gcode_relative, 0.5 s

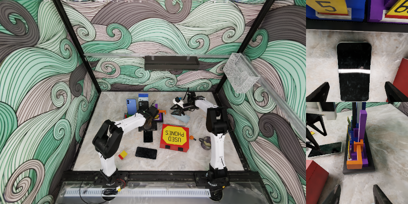R 447 -95 96, -3 91 -42, 99 -3 -14, 49. L 311 89 64, 23 -5 -97, 5 -100 6, 86. Camera -120 60 894, 64 0 -77, 0 -100 1

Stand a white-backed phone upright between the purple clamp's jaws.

T1 G91 G1 X5.2 Y0.0 Z-5.1 A-1.0 B-0.4 C-0.7 S46.7
T2 G91 G1 X0.0 Y0.2 Z0.6 A0.1 B0.0 C-0.1 S86.6
